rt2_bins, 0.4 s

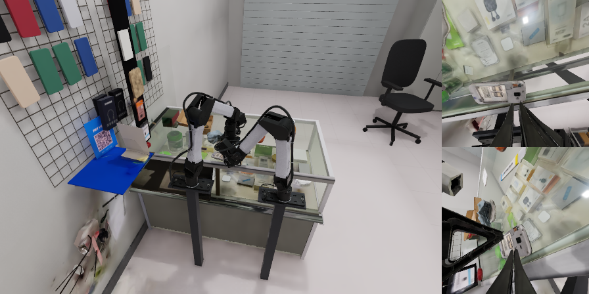R 216 79 39, 77 25 -59, -43 -48 -77, 0. L 256 83 57, -2 3 -100, -30 -95 -2, 7. Camera -804 -96 845, 80 17 -58, 21 -98 0

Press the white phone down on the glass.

0 129 131 124 128 129 128 255 127 128 123 128 128 128 237
